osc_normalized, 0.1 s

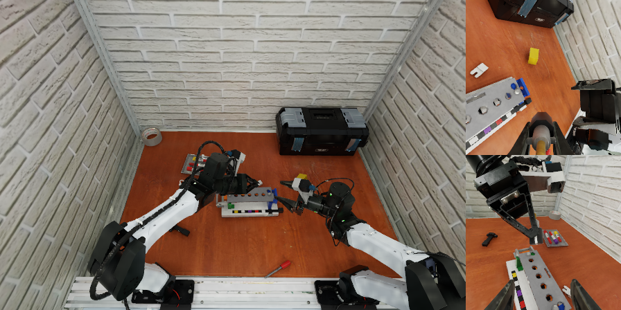R 275 -88 209, 45 89 -11, 89 -43 18, 55. L 300 8 214, 34 -80 -49, -40 -59 70, 21. Camera -118 80 895, 62 0 -78, 0 -100 1

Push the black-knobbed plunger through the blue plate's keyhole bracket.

[0.004, 0.019, 0.002, 0.004, -0.015, 0.007, -0.15, 0.000, 0.000, 0.000, 0.004, 0.000, 0.005, 1.00]
